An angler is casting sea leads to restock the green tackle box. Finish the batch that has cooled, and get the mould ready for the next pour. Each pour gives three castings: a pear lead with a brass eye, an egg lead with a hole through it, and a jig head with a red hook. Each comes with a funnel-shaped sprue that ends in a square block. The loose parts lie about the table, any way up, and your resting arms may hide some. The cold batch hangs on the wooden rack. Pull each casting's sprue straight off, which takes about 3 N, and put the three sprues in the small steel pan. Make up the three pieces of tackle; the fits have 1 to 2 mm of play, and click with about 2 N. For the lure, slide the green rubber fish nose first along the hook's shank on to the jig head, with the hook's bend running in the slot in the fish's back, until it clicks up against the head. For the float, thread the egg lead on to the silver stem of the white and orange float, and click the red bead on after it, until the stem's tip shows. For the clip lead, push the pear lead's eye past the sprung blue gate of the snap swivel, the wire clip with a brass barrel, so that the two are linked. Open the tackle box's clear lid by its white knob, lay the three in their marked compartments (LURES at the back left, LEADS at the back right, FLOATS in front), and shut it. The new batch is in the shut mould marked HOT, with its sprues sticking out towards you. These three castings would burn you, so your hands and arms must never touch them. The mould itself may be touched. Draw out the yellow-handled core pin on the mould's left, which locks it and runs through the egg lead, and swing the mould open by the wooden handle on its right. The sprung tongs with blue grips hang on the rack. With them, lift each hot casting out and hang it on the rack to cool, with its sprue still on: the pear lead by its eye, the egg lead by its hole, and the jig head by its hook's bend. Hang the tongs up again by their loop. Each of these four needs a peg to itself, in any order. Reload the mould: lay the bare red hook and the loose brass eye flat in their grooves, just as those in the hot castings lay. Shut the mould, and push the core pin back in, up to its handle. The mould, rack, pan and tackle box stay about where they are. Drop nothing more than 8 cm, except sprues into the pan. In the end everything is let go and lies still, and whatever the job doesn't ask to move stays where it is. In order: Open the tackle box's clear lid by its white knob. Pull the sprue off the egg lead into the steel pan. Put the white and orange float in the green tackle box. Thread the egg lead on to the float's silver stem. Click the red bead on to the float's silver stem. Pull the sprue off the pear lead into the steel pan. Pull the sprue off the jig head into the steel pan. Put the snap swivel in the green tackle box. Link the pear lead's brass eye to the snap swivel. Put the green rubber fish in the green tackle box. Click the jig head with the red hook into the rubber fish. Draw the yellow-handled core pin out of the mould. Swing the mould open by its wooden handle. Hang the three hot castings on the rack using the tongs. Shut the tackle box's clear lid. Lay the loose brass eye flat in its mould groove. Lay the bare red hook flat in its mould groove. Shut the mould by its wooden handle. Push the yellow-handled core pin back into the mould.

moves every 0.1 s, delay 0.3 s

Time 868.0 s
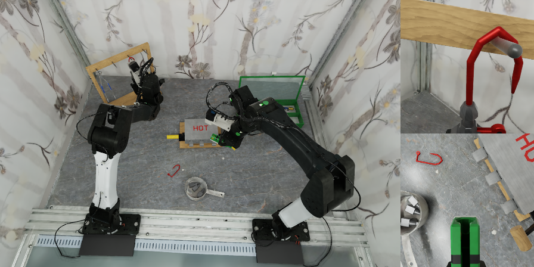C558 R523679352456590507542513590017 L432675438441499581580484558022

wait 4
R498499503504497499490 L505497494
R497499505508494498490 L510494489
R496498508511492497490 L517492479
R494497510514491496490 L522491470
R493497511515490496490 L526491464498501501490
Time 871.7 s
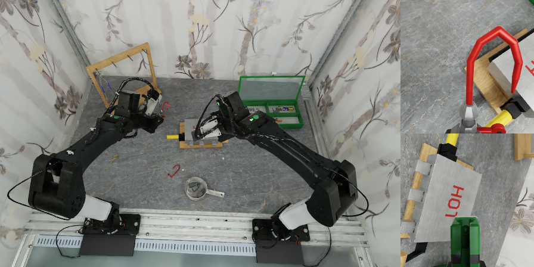C558 R513673368460575552467435569017 L465686381548569553581488442023

R493496512516491496490 L517505461485526499490
R493496512516491496490 L517503460485526499490
R493496512516491496490 L517503458485526498490
R494496512516491496490 L517503458484526498490
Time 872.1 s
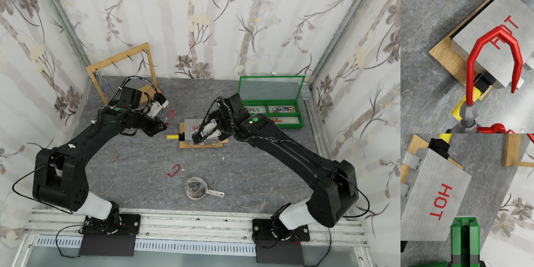C558 R512672370457571557458429556017 L470688373557576531566479428023

R494496512517491496490 L517503456483527498490
R492497510516491497490 L517501456483526498490
R491497508514492498490 L515500457484524498490
R492497506511494499490 L511497463487519498490
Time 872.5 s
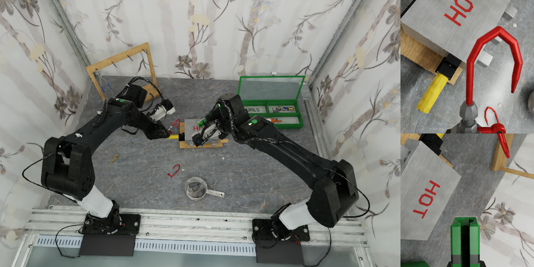C558 R510671372455566560449425542017 L473691365561579506549469418023

R491499504509496500490 L506494471490512497490
R490502502508496500490 L503492479493507497490
R488505499506497500490 L503492484495504497490
R487506497505498500490 L503492488496502497490
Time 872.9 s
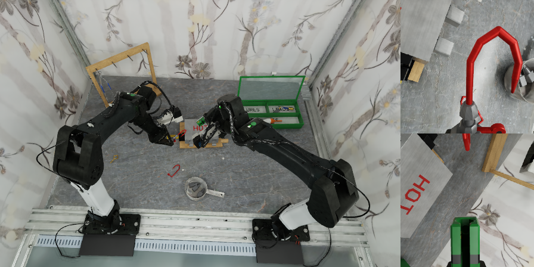C558 R509670374452561564443424530017 L477693358559579484531459414023

R488506498504500500490 L503493489496502497490
R490508499 L503493489496502497490
R492510500 L503494491497501498490
R493512500 L502495494
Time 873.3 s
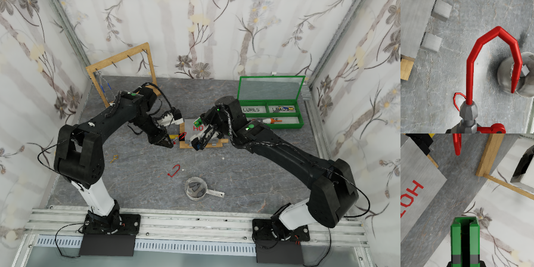C558 R506670373449558564442423524017 L477693356559578480528457414023

R493513500 L502496496
R495513502 L501497498
R496512503500503501490 L500497500
R498512504499503501490 L500498500
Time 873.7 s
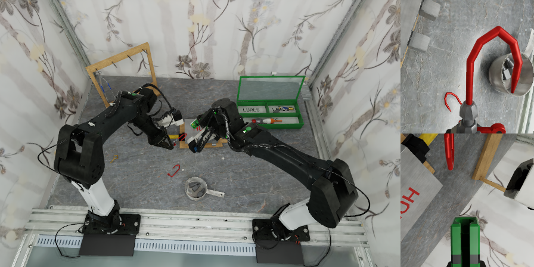C558 R503670371449557564441422522017 L478692353560577477527454415023

R498512504499503501490 L500498501
R498512504499503501490 L500498501
R498512504499503500490 L499498501
R498511503
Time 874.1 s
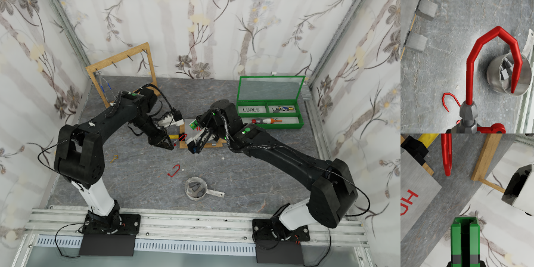C558 R502670371448557564441422521017 L478692353560576476526453416023

R499507502
hold
hold
hold
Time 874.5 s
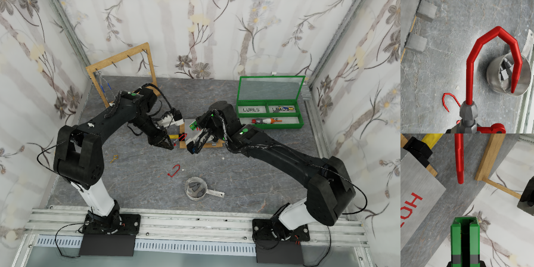C558 R502673372450558565441423523017 L478691353560576477526454415023

hold
hold
hold
R497502498
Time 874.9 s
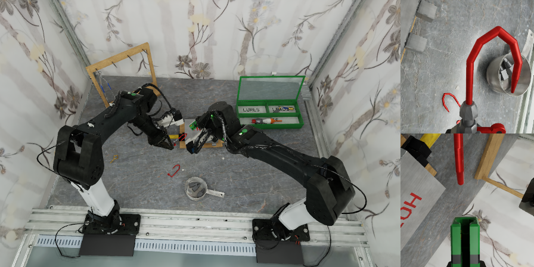C558 R502673372450557565442422524017 L478691353560576477526454415023

R495504496500498499490
R494505496
R494506497499498499490
R494506497
R494505496499498499490
R495502497
R498501499
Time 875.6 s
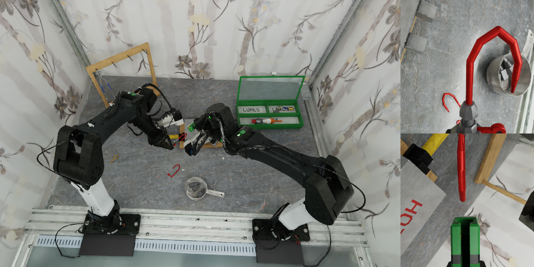C558 R500675371449558564441423523017 L478691353560577477526454415023

hold
hold
hold
R499500501
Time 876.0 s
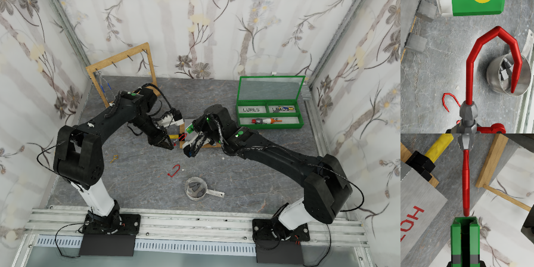C558 R499676370449558563440423523017 L478691353560576477526454415023

R499500502
R497500500
R495500499500499500490
R493500497500498500490
R491500497
R492499498500498500490
R494497499
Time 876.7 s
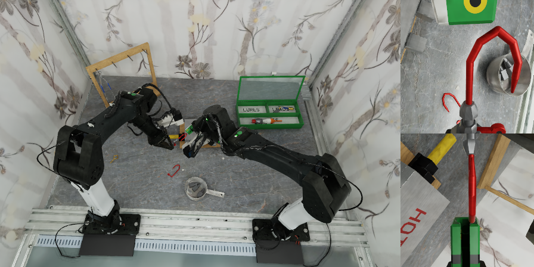C558 R498677369449559562439424523017 L478691353560577477526454415023

R495495498
R495494498
R495494498
R495494498
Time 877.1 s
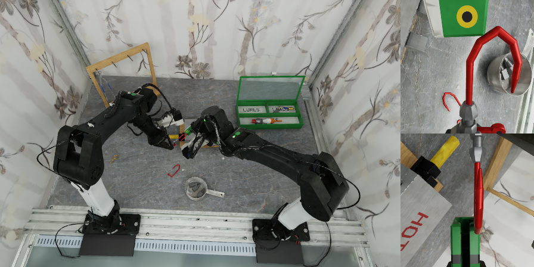C558 R498678369450560562439425523017 L478691353560577477526454415023

R495494498
R496496498
R498499498
hold
R502500501
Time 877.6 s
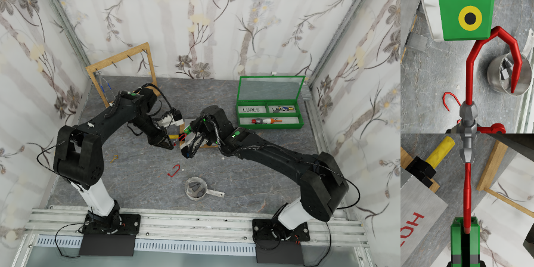C558 R496677369449559562439424522017 L478691353560577477526454415023

R502500501
R502500502
R502500502
R502500502
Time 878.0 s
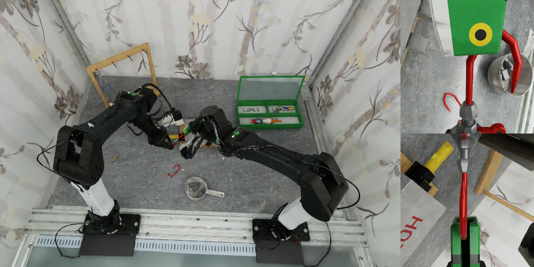C558 R496677368448559561439424522017 L478691353560577477526455415023

hold
R496503497501502500490
R490507493501503501490
R486510491502504501490
R484512490502505502490
R490508494502505502490
R491507495502504503490
R492506496501504503490
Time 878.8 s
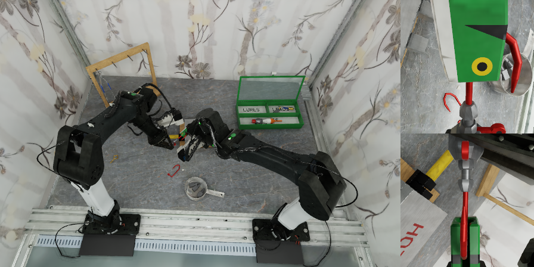C558 R493679366449560562438425522017 L478691353560577477526454415023

R490507495501503503490
R492506496501503502490
R494505497501502502490
R494504496501502502490
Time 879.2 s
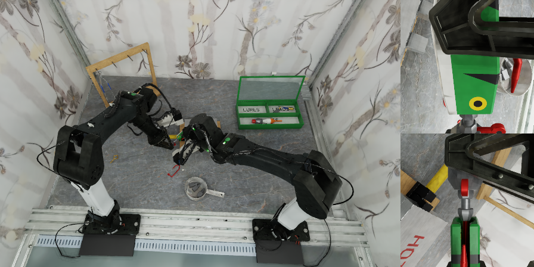C558 R490681364450560563439424523017 L478691353560577477526454415023

R492505495501502502490
R491506494
R490506494
R491506494
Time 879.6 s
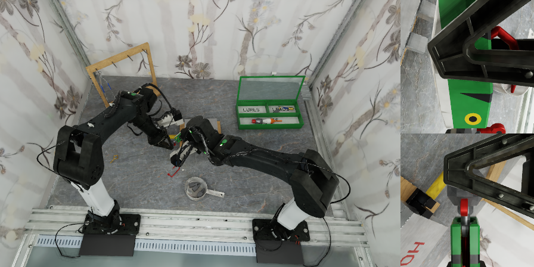C558 R488682364451559564439424523017 L478691353560577477526454415023

R493505495
R496503497
R497502498
R497502498
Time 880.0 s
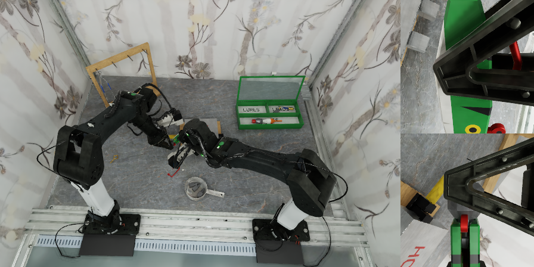C558 R486683363451559564439424523017 L478691353560577477527454415023

R497502498
R497502498
R498502499
R498502498
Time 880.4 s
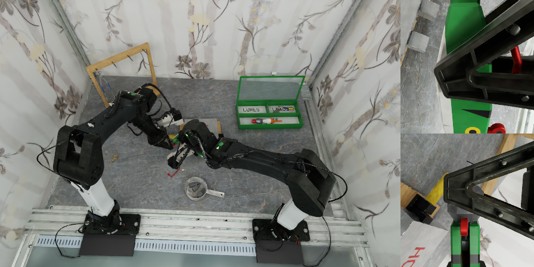C558 R486683363451559565439424523017 L477691353560577477527454415023

R498502498
R498502498
R498502498
R498501498 L502500499
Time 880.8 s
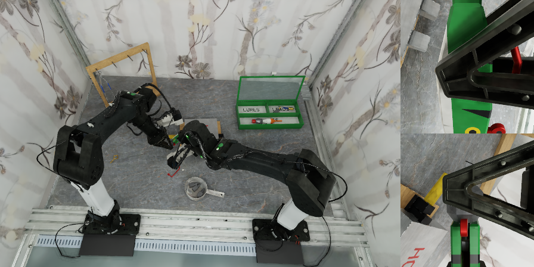C558 R486683363451558566441423523017 L477691353560577478527454415023

R499501498 L502499499
R499501498 L502499499
R499501498 L502499499
R499501498 L502499499
R499501498 L502499499
R499501499 L502500499
R499501498 L502499499
L502499499
L502499500
L502499500
L502499500500501499514
L502499500500501499512
L502499500500501499510
R502499502 L498501502
R502498502 L497501503
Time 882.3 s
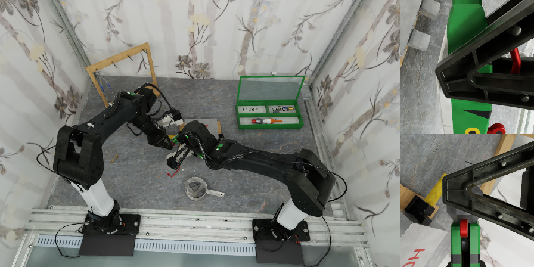C558 R486683362451558565440423523017 L478691353560577477527454416028

R502498502 L497501503
R502499502 L497501503
R502499502 L497501503
R502499502 L487490506
R502498502 L478479509501499501500
R502500502 L480481509
R516503510498503500490 L481487508502499502500
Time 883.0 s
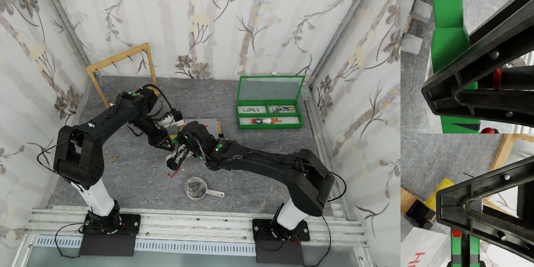C558 R485684362450558565440423523017 L478691352560576476525453415034

R528502521496507501490 L483496501499501504500
R538501530495510501490 L482498500499502505500
R534495529497510502490 L482499501499501505500
R533492526498509503490 L484508503501502506500
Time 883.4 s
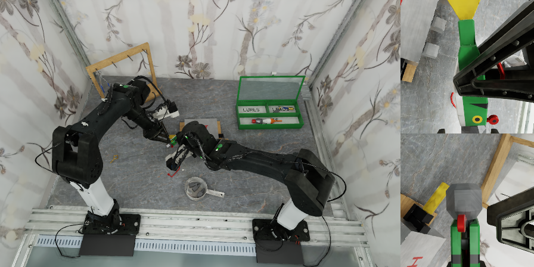C558 R485684362448558563441423523017 L475684357563575481524457413034

R534490525497509504490 L486516506504503506500
R538491527496509505490 L487521511507504507500
R533491523498509504490 L487521510506503507500
R532492522497508504490 L486525511507503508500
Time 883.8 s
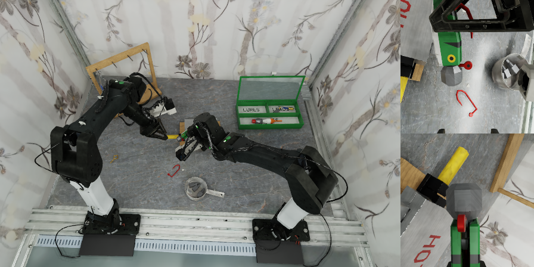C558 R495687370454562564444424533017 L473681359564575482522461411034

R532494522497508504490 L485528513508504508500
R537495526496509504490 L485530516509504508500
R532493523498509503490 L485527513507503508500
R530495523497508503490 L485527513508503509505
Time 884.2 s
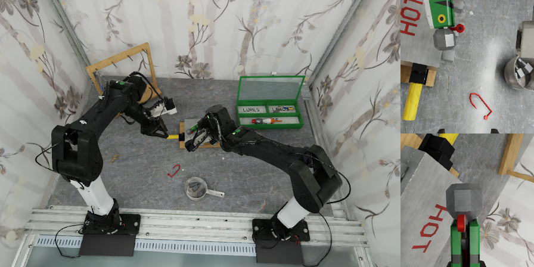C558 R505687378456563564449424541017 L473683363564576487517470406034

R529496524497508504490 L485527514509503509505
R534498529496509504490 L485530516511503509500
R528497527497508503490 L485527513508502508500
R527499527497508503490 L485528514508502508500
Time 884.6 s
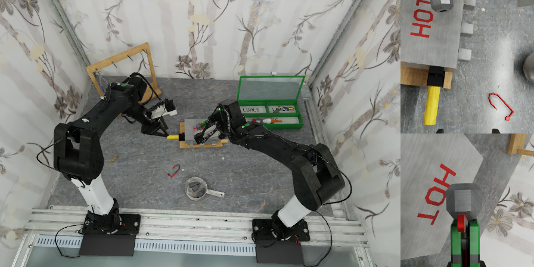C558 R515688384459565564455425548017 L473688367563577492512480403037

R528501527496508503490 L485527516509502508500
R533502530496509504490 L485530517511503508500
R529501526497508503490 L485527514508502508500
R529501525497508503490 L486522509505500508500
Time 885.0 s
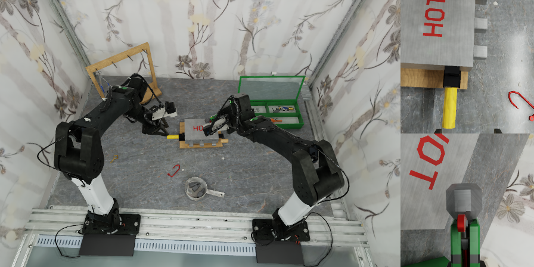C558 R524690391462567564462426555017 L472692371562578498508491401038

R529502526496508503490 L486517505501498508500
R533503531495509503490 L487516501499498507500
R529502525496508502490 L487515499498497507500
R529504524496508502490 L487515499498497507500
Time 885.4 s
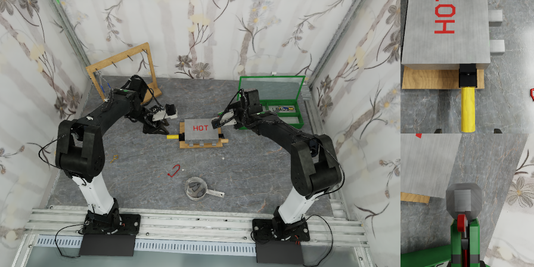C558 R533693398465569564469427561017 L472695375562578503504500400038

R530507524496508503490 L488514498497497507500
R533509528495508503490 L491510499498498505500
R530507523496508502490 L495505499498499503500
R531507523496508502490 L498502499
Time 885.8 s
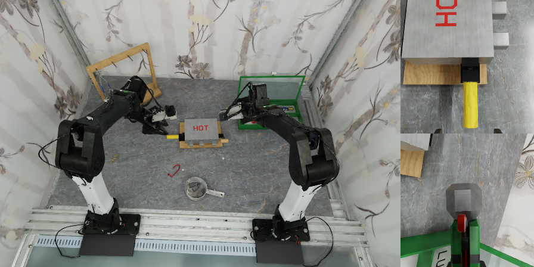C558 R542695405468571563475429566017 L470697376560580503504501400038

R531508523495508503490
R532510527495508503490
R529509522495507502490 L501498499
R527508517496507502490 L501498499
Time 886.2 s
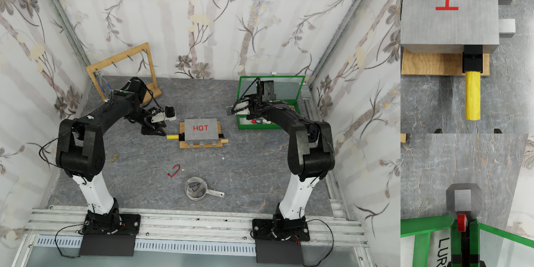C558 R551699412470573562482432571017 L469699376557582504506501400038

R522506514496506502490 L501498500
R519505514497505502490 L501498500
R518505513497505502490 L501498501
R519504511497505501490 L501498501
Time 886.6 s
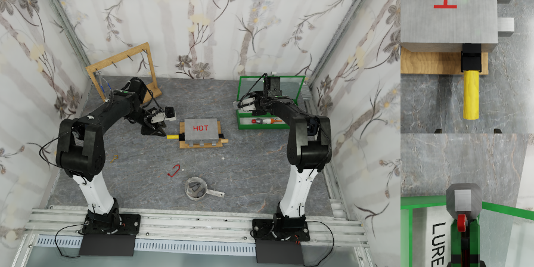C558 R559703418472574561489435575017 L468699376557582503506500400038

R517503509497505501490 L501498501
R515502509498504501490 L501498501
R513502508498504501490 L501498501
R514503508498504500490 L501498501
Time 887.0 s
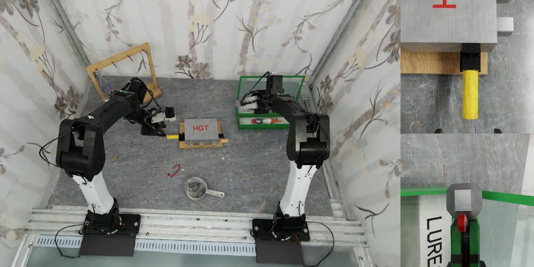C558 R563705421473575560492436577017 L468699375556582503506499400038

R514503508498504500490 L501498501
R513501506498503500490 L501498501
R511500505498503500490
R510499503
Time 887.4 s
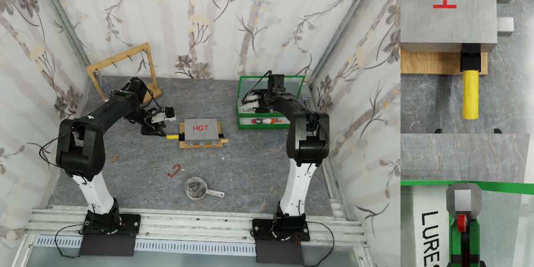C558 R565706423473576560494437577017 L468699376557582503506500400038

R508499503
R508500502
R508499503
R508500503
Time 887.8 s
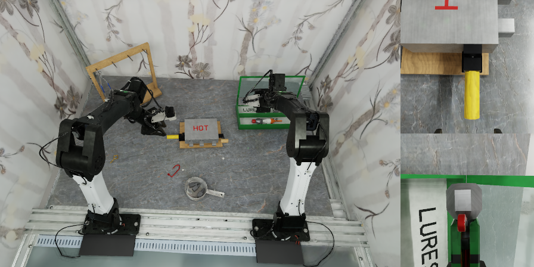C558 R566706424473576559495438578017 L468699376557582503506500400038

R505500502
R503501500
hold
hold
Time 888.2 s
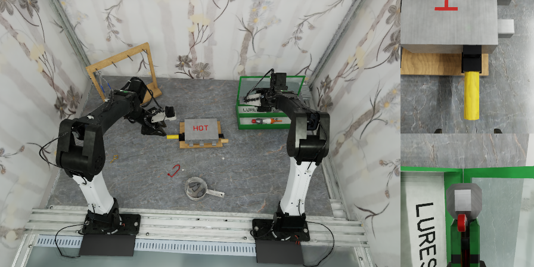C558 R567706424474576559496438578017 L469699376557582503506500400038

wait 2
R500508501 L506509500
R500516501 L512517500
R500515501 L512517499
R500518500 L514522497
R501518499 L513522498
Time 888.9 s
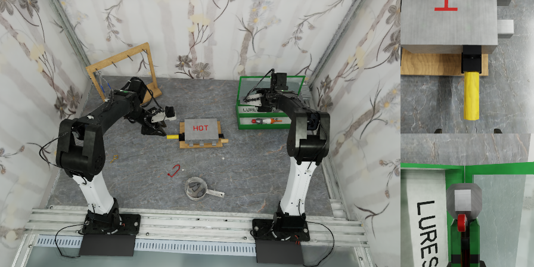C558 R568707424474577558497439579017 L469699376557582503506500400038

R501519499 L513522499
R501516499 L509518499
R500514499 L507516500
R500511500 L506515499
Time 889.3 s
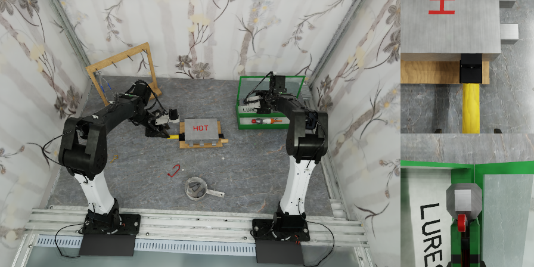C558 R568711425474577558497439579017 L472703376558582503505500400038

R500511499 L507516498
R501513498 L507517497
R501514498 L507517497
R500514498 L506517498
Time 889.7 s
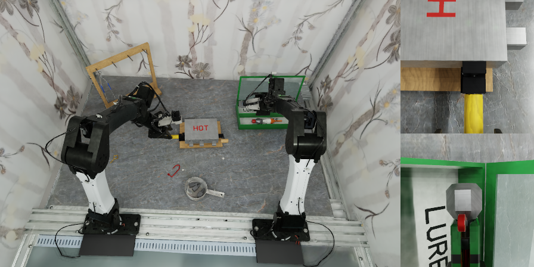C558 R568714425474577559497439579017 L474706376558581503505500400038

R500512498 L504515497
R500509498 L503513498
R501507498 L501510497
R501506498 L501510497
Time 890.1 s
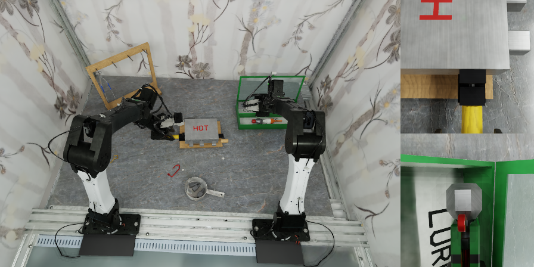C558 R568716425474577559497439579017 L476708376559581503505500400038

R501506497 L500510497
R500506497 L500510496
R500505498 L500509497
L499505499
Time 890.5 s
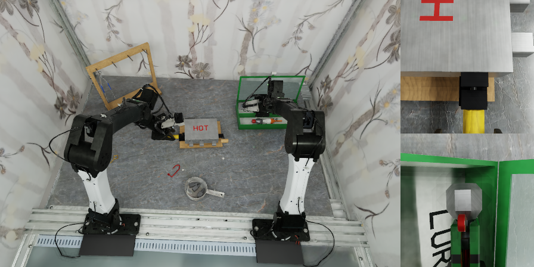C558 R568717425474577559497438579017 L477709376559581503505500400038

L499502500
hold
hold
hold
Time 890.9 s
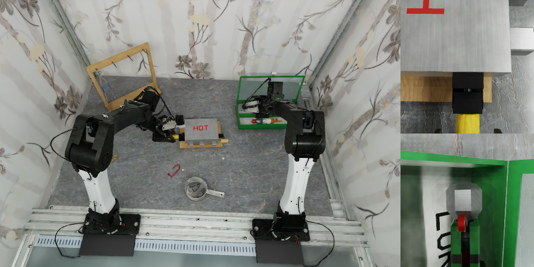C558 R568718425474577559497438579017 L477711375557582503506499400038

R500501499500500500514 L500499500500501500462
R500500499500500500509 L500499500500501500462
R500500499500500500507 L500499500500501500484
R500502497 L500499500500501499485
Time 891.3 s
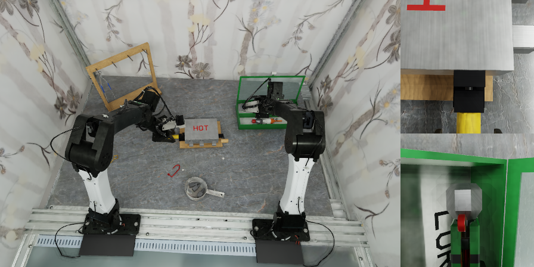C558 R568718425475577559497438579017 L477712375557582503506499400027

R500502497 L500499500500500499485
R500502497
R500502497
R500502497
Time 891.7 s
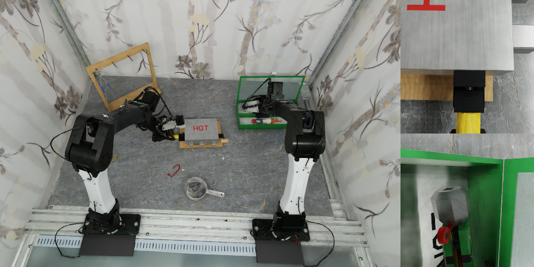C558 R568718425475576560497437578025 L477712375557582503506499400016

R500502497
R500502497
R500502497
R500502497
R500502497
R501502497
R500502497
R500502497
R500502497
R500502497
R500502497
R504490488
R509478479
R512467472
R515460472
R510469484
R503477495503498500500
